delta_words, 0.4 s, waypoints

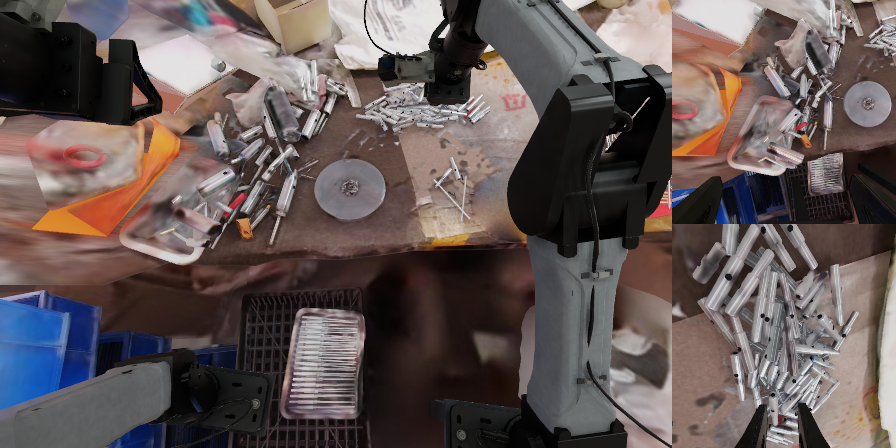R 155 476 472, -4 95 32, 11 -31 94, 23. L -244 244 255, 6 88 47, 99 1 -13, 92. Camera 545, -5 91 41, 100 6 0

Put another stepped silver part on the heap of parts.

R right 13 up 19 near 45 tipnear 9 cw 31 tipleft 7 open 1 L right 0
